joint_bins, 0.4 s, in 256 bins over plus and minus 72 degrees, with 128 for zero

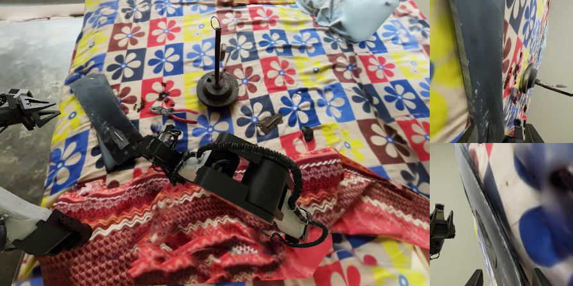R joints 61 128 64 38 4 93, 281 177 27, 50 75 -43, -25 -36 -90, 42. L joints 43 138 106 -75 65 15, 409 481 85, 53 -75 -40, 26 -30 92, 41. Camera 60 -72 577, 37 -3 -93, -4 -100 2

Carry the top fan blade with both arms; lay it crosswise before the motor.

128 128 128 128 127 128 81 128 128 128 128 128 128 109
